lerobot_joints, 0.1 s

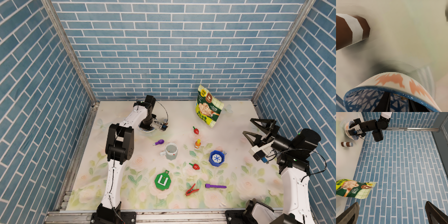R joints -31 56 44 6 -82 -99, 279 -276 333, 63 78 -2, -2 3 100, 91. L joints -16 136 115 -57 -1 96, 491 165 35, 20 -4 -98, -91 37 -20, 26. Camera -112 71 916, 63 -2 -77, -2 -100 1
{"right_j1.pos": -31.0, "right_j2.pos": 56.3, "right_j3.pos": 43.7, "right_j4.pos": 5.9, "right_j5.pos": -82.0, "right_j6.pos": -99.1, "right_grip.pos": 100, "left_j1.pos": -16.1, "left_j2.pos": 136.1, "left_j3.pos": 115.3, "left_j4.pos": -57.3, "left_j5.pos": -1.2, "left_j6.pos": 96.1, "left_grip.pos": 29}

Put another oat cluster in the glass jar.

{"right_j1.pos": -31.0, "right_j2.pos": 56.3, "right_j3.pos": 43.7, "right_j4.pos": 5.9, "right_j5.pos": -82.0, "right_j6.pos": -99.1, "right_grip.pos": 100, "left_j1.pos": -16.8, "left_j2.pos": 136.7, "left_j3.pos": 114.6, "left_j4.pos": -57.3, "left_j5.pos": -0.7, "left_j6.pos": 95.7, "left_grip.pos": 30}
